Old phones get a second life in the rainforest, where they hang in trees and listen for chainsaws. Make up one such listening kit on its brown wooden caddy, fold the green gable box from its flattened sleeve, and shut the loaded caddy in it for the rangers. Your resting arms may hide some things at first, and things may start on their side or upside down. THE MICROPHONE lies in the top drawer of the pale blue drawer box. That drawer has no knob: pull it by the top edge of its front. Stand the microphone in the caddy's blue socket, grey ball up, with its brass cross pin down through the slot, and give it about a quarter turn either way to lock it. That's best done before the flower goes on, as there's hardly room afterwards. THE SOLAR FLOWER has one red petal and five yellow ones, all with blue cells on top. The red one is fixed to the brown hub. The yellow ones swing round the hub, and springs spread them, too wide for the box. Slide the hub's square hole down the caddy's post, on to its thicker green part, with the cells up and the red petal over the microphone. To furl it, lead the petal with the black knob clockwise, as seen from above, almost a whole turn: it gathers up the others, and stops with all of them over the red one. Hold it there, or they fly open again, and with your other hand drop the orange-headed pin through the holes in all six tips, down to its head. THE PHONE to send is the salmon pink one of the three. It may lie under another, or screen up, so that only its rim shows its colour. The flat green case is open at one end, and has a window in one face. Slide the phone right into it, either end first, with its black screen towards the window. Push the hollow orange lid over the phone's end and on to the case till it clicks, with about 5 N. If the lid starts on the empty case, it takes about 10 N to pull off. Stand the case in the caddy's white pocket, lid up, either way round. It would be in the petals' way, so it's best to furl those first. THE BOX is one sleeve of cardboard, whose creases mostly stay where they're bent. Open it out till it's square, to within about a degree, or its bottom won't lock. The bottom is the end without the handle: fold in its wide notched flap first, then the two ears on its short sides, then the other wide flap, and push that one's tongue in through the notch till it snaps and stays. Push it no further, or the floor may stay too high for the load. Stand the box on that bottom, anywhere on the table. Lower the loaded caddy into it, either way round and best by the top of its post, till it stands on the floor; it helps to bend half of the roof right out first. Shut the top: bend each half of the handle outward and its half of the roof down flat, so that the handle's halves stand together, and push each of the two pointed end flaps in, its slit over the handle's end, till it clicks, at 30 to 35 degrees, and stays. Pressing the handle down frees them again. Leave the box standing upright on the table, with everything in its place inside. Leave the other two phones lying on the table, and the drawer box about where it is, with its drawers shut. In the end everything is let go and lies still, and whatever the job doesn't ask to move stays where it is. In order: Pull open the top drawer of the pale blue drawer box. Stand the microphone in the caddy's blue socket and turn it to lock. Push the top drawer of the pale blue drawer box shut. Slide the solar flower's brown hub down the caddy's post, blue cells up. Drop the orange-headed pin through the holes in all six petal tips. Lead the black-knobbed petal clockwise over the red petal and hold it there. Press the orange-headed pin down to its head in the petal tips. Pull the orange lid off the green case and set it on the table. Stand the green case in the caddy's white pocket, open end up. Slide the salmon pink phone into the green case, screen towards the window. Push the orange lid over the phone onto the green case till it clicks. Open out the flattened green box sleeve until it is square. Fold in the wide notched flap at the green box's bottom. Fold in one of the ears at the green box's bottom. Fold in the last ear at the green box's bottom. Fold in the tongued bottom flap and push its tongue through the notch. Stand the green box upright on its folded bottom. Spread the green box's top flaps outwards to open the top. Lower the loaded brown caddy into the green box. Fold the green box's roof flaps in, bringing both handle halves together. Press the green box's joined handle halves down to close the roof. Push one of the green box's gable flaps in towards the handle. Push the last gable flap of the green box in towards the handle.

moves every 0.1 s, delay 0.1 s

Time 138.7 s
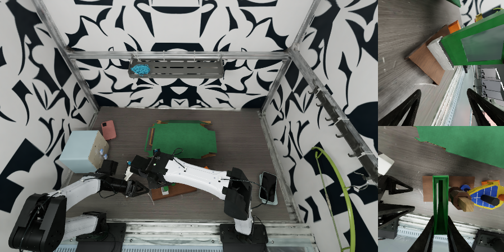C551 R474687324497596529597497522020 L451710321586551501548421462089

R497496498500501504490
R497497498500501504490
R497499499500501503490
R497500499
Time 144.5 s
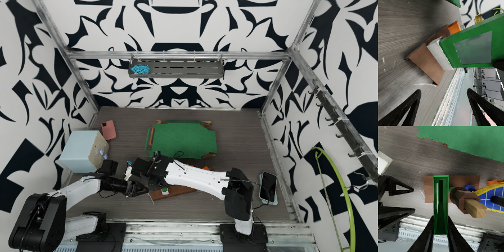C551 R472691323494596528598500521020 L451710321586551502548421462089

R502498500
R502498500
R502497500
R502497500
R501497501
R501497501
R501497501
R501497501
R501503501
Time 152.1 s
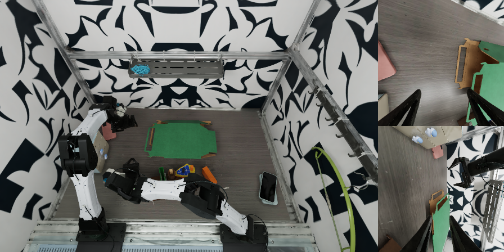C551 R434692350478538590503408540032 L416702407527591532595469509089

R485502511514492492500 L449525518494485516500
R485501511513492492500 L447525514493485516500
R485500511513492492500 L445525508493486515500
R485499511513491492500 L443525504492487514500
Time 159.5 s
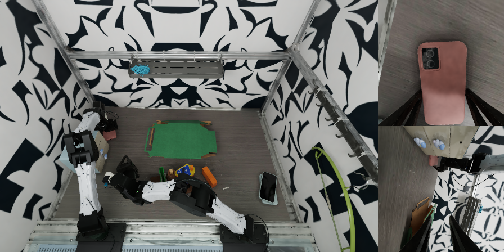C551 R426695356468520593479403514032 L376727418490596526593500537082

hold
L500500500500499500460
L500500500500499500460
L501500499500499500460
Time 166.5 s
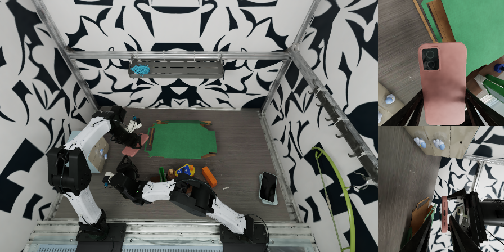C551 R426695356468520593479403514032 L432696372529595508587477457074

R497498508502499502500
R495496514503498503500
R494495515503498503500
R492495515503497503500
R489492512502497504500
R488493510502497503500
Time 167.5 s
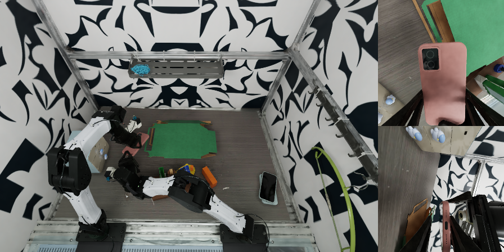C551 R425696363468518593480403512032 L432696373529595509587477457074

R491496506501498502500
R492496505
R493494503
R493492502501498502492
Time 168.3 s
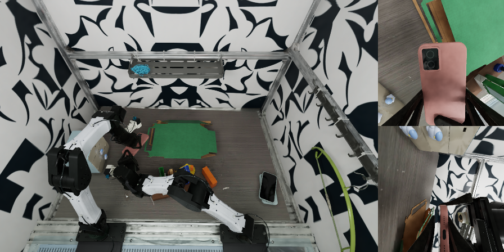C551 R424695365468517593481402511016 L432696372529595508587477457074

R496499499500498500491
R496499498500498500495
R497499498500498499495 L500501498
R497499498500498499495 L500501497
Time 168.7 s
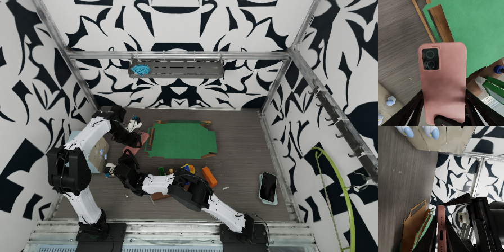C551 R424695367468517593483402511012 L432696374530595510587478457074

R497499498 L500501497
R498499498 L499501497
R498499498 L499501497
R498499498 L499501497
R498500498 L500501497
R498500498 L500501497
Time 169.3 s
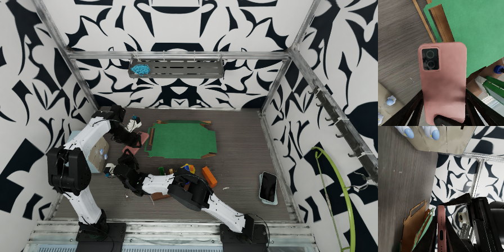C551 R424695367467517593482402511012 L432696374529595510588478457074

R499500499 L500501497
R499500499 L500501497
L500501498
L501501498
L501501498
L501501498
L501501498
L501501498
R500499499500500500489 L501501498499501500517
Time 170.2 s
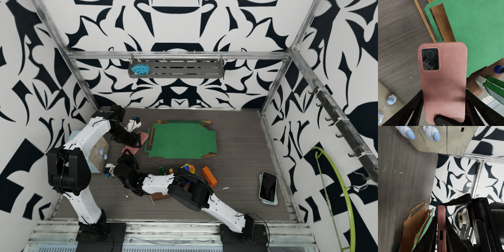C551 R424695366467517593482402511012 L431695374529595510588478457074

L501501498499501500517
L501501498499501500515
R503495502501503504490 L500501504
R504494503501504505490 L501501505
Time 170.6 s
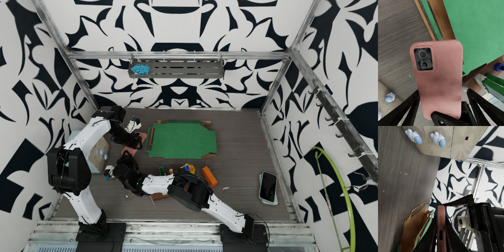C551 R422696365464519592477403511012 L431696372528596507588477458089

R504494503501504505490 L501501505
R504495503501503505490 L501501505
R503495503500503505490 L501501505
R503495503501503505490 L497487504
R503495503501503504490 L492473501
R504490491495503508490 L492474501
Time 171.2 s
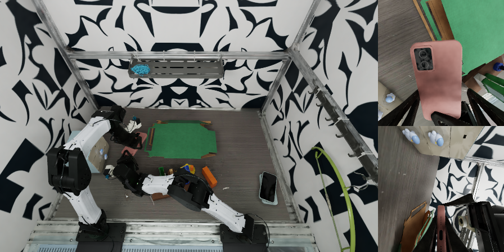C551 R423695366465517592480403511012 L432694372529595508587477457089

R504488478488501511490 L493483499
R507484468483502514490 L492495496
R509472463482502517490 L491498497
R512461466482504520490 L491498499
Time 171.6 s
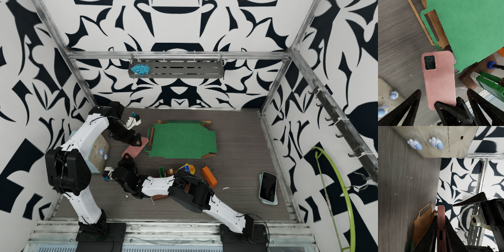C551 R423697360465523591490403521012 L432689372531595508586476455089

R517460471481506520490 L491498501
R522467477480508519490 L492498502
R525474478480509517490 L495498501
R525478479480509516490 L497498501
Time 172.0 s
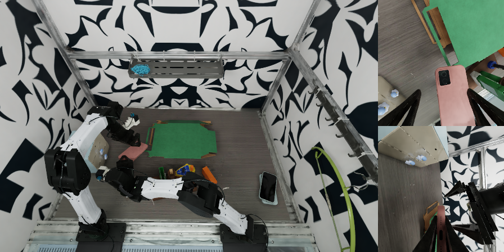C551 R426686352464530588513408537012 L431689372530595507587476456089

R525477478480508516490 L498498501
R525473480481509517490 L498498501
R526468481482510518490 L499498501
R526464483482510519490 L499498500
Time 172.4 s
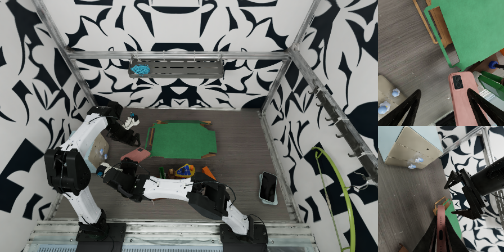C551 R431682347465539585532420550012 L430689372529595508587477456089

R525461484483511520490 L500498500
R525457485484511521490 L500498500
R525455485484512521490
R526456486485512520490 L503494487499502495500
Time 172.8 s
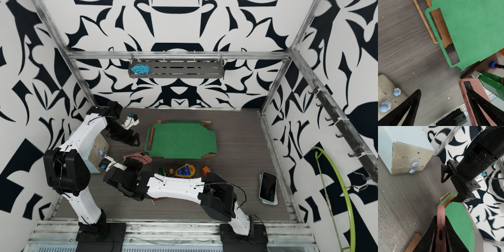C551 R436675343466545582553436556012 L430689372529595509587478456089

R526458487485512519490 L506488473499504490500
R524467489488509514490 L507488470498504489500
R525470490489509512490 L512494462497506486500
R526472490489509511490 L517502459497507483500
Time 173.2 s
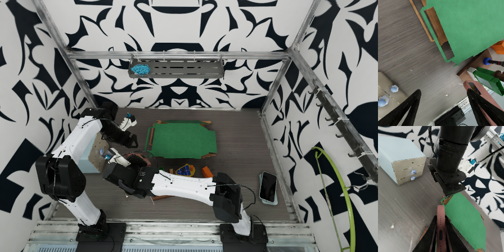C551 R441667341467549580569455556012 L430684366534593510585474454089

R525471491490509511490 L519508457496507482500
R528468491490510512490 L520506458498507481500
R530467492490510512490 L522504461501507479500
R531468493490510512490 L522504463501507480500
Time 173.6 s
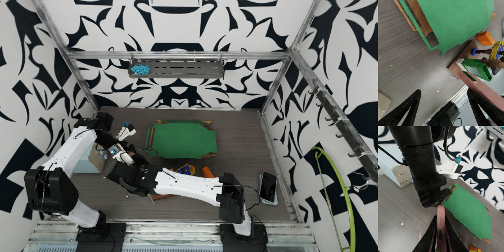C551 R445663339468553578578468553012 L433685352547588505578461451089

R532470494490512512490 L523505461501507479500
R535473495489513511490 L522505461501507478500
R536477496489513509490 L520506463501506479500
R539482497489513507490 L520505464502506479500
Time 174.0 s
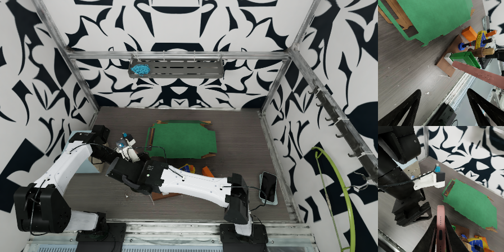C551 R450658337470557577587483547012 L437687339561579502568449447089

R540485497489513505490 L520504467503505480500
R539486498490513504490 L518504470503505481500
R536486499492511503490 L516503475502504483500
R535488498493510502490 L512501485501503487500
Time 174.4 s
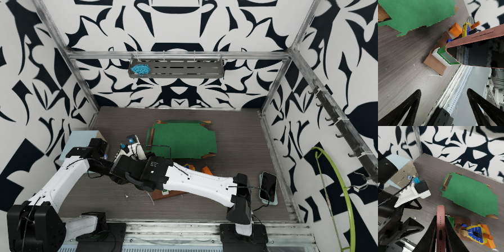C551 R456657336474562574592493538012 L441689328572569501557441443089

R535490498493510501490 L509500493500502490500
R533490499494509500490 L507499498500501493500
R531490499495508500490 L505501498499501494500
R529489499496507499490 L505502497498501495500
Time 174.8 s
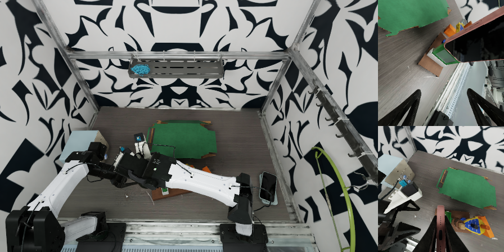C551 R460657336479566572595497531012 L442689326576565502553439441089

R529489499496506499490 L505502496497501495500
R529489499496506499490 L504502497498501496500
R528489499496506499490 L503501499498501497500
R525488498497505499490 L501502500
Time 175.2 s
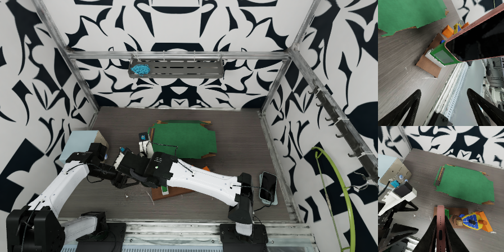C551 R464658336482569570597499526012 L443689326578562501551437441089

R522487498498503498490
R520487498
R519487499
R518488499
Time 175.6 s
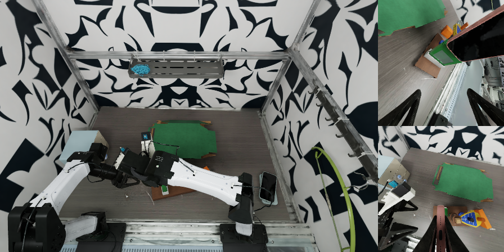C551 R465658336483570570597500524012 L443689326579561500549436441089

R518488499
R517489499
R513492499
R508497499
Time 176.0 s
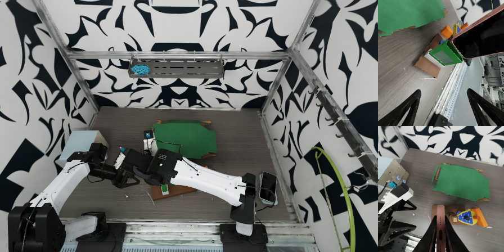C551 R468655335484570570597500523012 L443689326579561500549436441089

R503502500
R500505500
R499504501
R498504501
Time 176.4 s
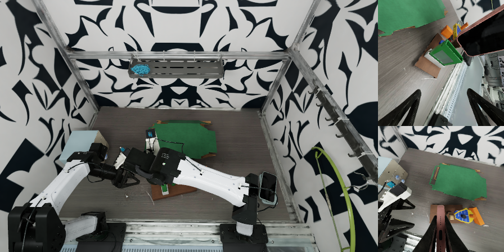C551 R470654335485570569597499522012 L443689326579561500549436441089

R498504501
R498504501
R498504501
R498504501
R498503501
R498503501
R499506500500499500490
R500509499500498501490
R501511498500497502490
R502504498500496504490
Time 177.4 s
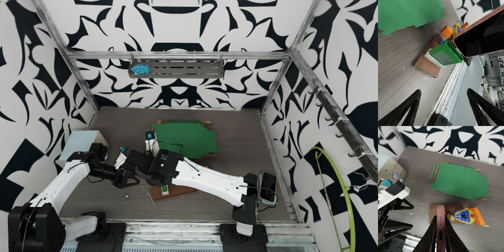C551 R470658335486571569597497523012 L443689326579561500549436442089

R502495497501496507490
R501494497500496506490
R499494498500497504490
R498494498499497503490
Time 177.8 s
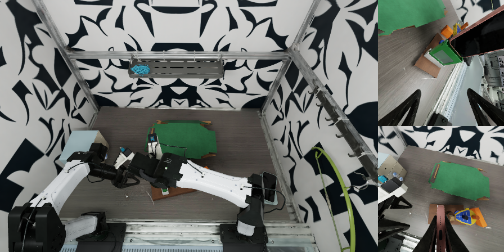C551 R471660335483570569597499524012 L443689326579561500549436442089

R499494498499498503490
R499495498499498503490
R500494497499498502490
R500494498
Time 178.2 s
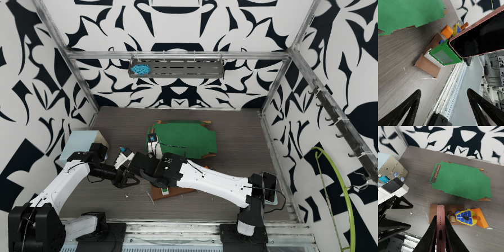C551 R470659335482570569597500525012 L443689326579561500549436442089

R501495498
R502495499
R502495499
R501498500
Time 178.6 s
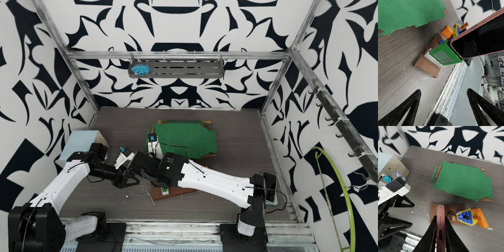C551 R470658334480570568596501526012 L443689326579561500550436442089

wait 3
R500503500
R500504500
R500506500
R500508500
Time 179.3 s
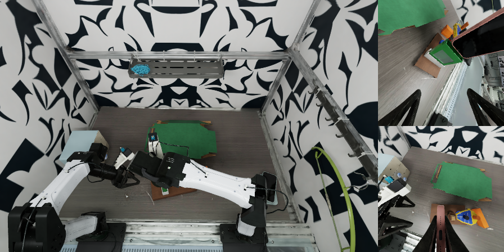C551 R470658334480570568596502526012 L443689326579561500550436442089

R500508500
R500506500
R500506500
R500507500
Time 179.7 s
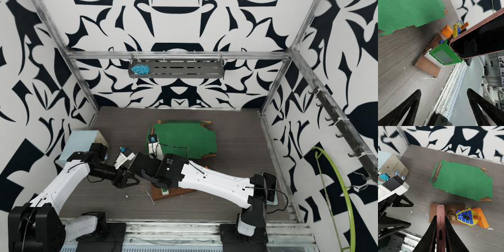C551 R470660334481571568596501526012 L443689326579561500550436442089

R501506500
R500506500
R500505500
R500504500
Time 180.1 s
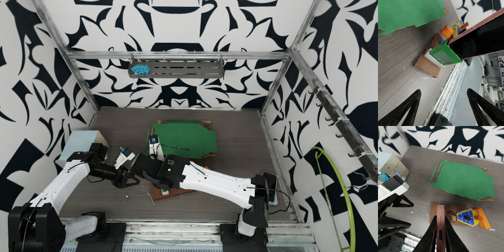C551 R470661334480570568596502526012 L443689326579561500550436442089

R500504500
R500504500
R500504500
R500503500
hold
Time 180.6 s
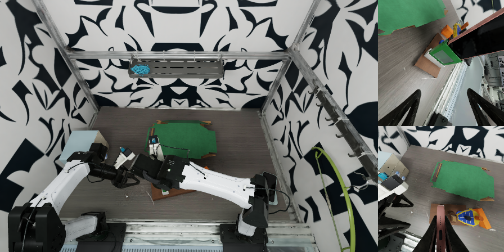C551 R470662334480570568596502526012 L443689326579561500550436442089

hold
R500509500
R500518501
R500524501
R500527500
